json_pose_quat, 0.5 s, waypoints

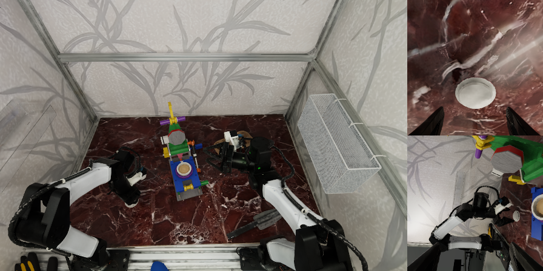R 283 -89 279, 26 96 -9, 13 -12 -98, 84. L 235 246 43, -1 -1 -100, -59 -81 1, 73. Camera -121 -72 892, 63 0 -78, -1 -100 0
{"right": {"position": [0.283, -0.089, 0.279], "rotation": [0.661, -0.736, 0.038, -0.141], "gripper": 0.084}, "left": {"position": [0.235, 0.246, 0.043], "rotation": [0.005, 0.951, -0.310, -0.001], "gripper": 0.073}}

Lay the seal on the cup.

{"right": {"gripper": 0.085}, "left": {"position": [0.232, 0.246, 0.019], "rotation": [0.003, 0.952, -0.305, 0.004], "gripper": 0.074}}
